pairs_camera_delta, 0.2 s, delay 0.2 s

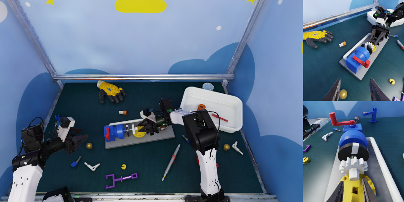R -58 145 939, -93 34 14, -16 -70 69, 28. L -307 146 763, 61 -25 75, 75 49 -45, 47. Camera 883, 0 -64 -77

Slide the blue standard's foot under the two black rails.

R: position x=+49 y=-39 z=-40 rotation rx=+1.5 ry=+2.4 rz=+2.5 grip=+1 | L: position x=-39 y=-28 z=+26 rotation rx=-12.6 ry=-8.4 rz=-9.8 grip=-5
